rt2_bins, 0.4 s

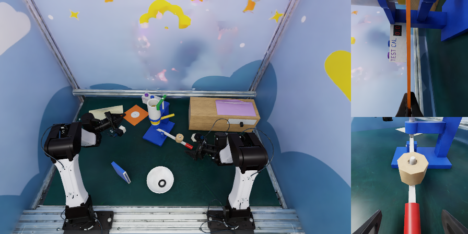R 354 -147 40, 41 85 -33, 90 -44 0, 82. L 495 223 130, 61 -79 -2, -5 -2 -100, 3. Camera -131 -47 880, 63 -2 -77, -1 -100 2

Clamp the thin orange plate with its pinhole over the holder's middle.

0 125 129 124 125 130 128 33 127 128 128 128 128 125 255
